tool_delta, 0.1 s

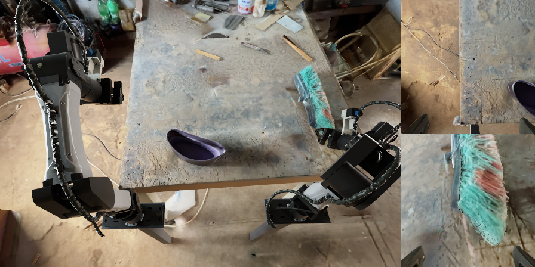R 474 764 437, -11 64 76, 98 20 -3, 93. L -285 540 430, 1 90 44, 100 -2 2, 93. Camera 839, -1 87 50, 100 1 0

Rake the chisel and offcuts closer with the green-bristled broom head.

R507497500503505496500
